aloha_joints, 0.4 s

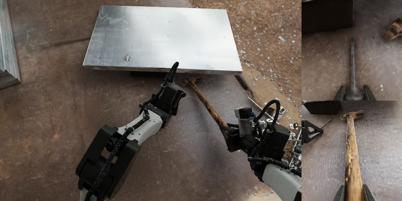R joints -21 83 25 13 -37 -17, 330 -249 65, 74 37 -57, 29 -93 -22, 26. L joints -34 127 82 -4 -15 -15, 475 -45 16, 66 -15 -73, -24 -97 -1, 27. Camera 76 31 813, 44 -2 -90, -3 -100 0
[-0.596, 2.211, 1.424, -0.078, -0.253, -0.263, 0.28, -0.367, 1.456, 0.433, 0.228, -0.652, -0.292, 0.28]

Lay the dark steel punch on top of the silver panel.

[-0.629, 1.992, 1.530, -0.392, -0.276, -0.295, 0.24, -0.366, 1.457, 0.432, 0.231, -0.664, -0.295, 0.00]
